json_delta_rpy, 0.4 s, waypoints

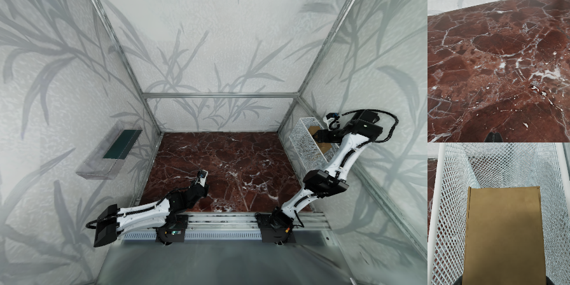R 354 -541 359, 63 -5 -77, -5 -100 2, 51. L 198 98 152, 81 -38 -44, -43 -90 0, 0. Camera -116 47 878, 64 0 -77, 0 -100 -1

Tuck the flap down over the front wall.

{"right": {"position": {"x": 1.4, "y": 2.5, "z": -20.2}, "rotation": {"roll": 1.7, "pitch": 2.0, "yaw": 0.6}, "grip": 0.53}, "left": {"position": {"x": -0.3, "y": 0.5, "z": 0.5}, "rotation": {"roll": 0.2, "pitch": 0.0, "yaw": 0.3}}}
